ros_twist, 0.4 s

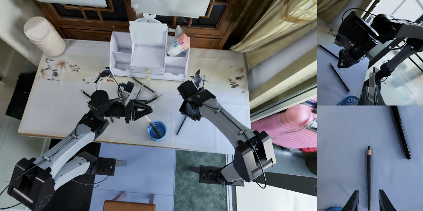R 281 -136 67, 9 -2 -100, -40 -92 -2, 30. L 233 48 241, 8 -99 -7, -73 -11 68, 10. Camera 51 0 885, 30 2 -95, 8 -100 0

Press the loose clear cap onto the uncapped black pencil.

right_twist: {linear: {x: 0.004, y: 0.000, z: -0.025}, angular: {x: -0.01, y: 0.02, z: -0.01}}
right_gripper: {position: 0.030}
left_twist: {linear: {x: 0.000, y: 0.000, z: 0.000}, angular: {x: 0.00, y: 0.00, z: 0.00}}
left_gripper: {position: 0.004}
